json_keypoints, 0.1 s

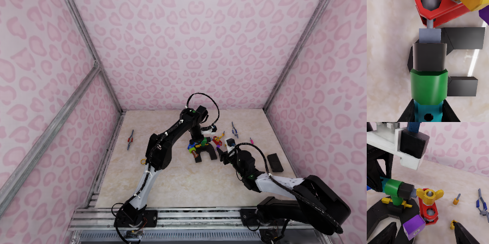R 322 -154 131, 91 32 -28, 36 -93 10, 68. L 392 -22 97, 4 -22 -97, -99 -17 -1, 30. Camera -133 67 872, 66 0 -75, -1 -100 -1
{"right": {"points": [213.1, -192.8, 163.7, 306.1, -113.6, 126.2, 337.6, -195.0, 135.0]}, "left": {"points": [386.6, 5.2, 213.9, 367.3, -25.8, 96.9, 416.5, -17.4, 97.1]}}

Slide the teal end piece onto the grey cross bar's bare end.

{"right": {"points": [224.8, -191.3, 163.5, 318.9, -110.5, 132.4, 349.6, -192.9, 135.8]}, "left": {"points": [385.8, 4.0, 213.7, 380.3, -24.9, 96.9, 400.1, -21.7, 96.9]}}
